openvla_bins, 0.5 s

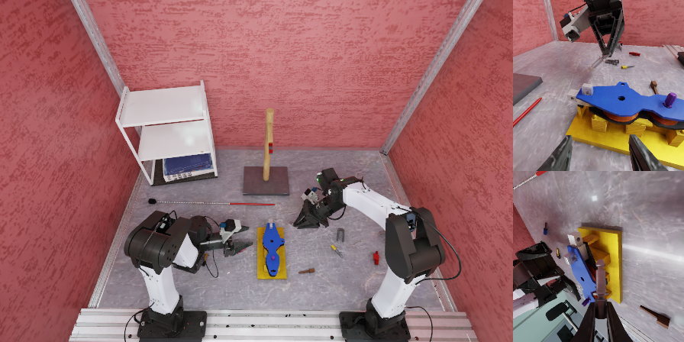R 145 188 871, -67 57 48, 75 51 42, 11. L -32 227 874, 95 -8 30, 25 75 -61, 54. Camera 901, 1 -63 -77

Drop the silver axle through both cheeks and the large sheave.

106 129 114 68 159 151 0 128 128 128 128 128 128 147
